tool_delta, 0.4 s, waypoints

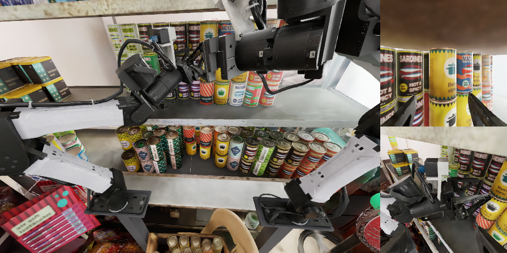R 28 72 334, -68 20 71, 72 -2 70, 83. L 10 87 480, 65 -46 61, 69 0 -73, 64. Camera 570, -2 60 80, 100 4 0

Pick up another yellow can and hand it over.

R501500500500500500501 L478499554500500500496
